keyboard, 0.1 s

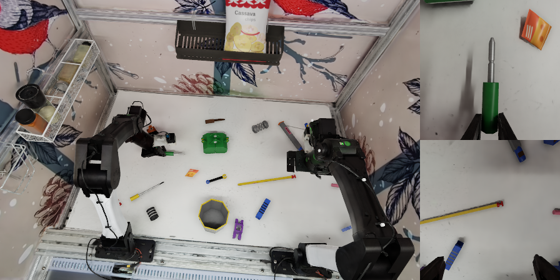R 330 741 353, 2 96 26, 100 0 -8, 89. L -185 875 479, 49 87 1, 1 1 -100, 16. Camera 935, 1 85 53, 100 -1 0

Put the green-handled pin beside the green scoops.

L> d11 r2 s2 q1 j1 x16
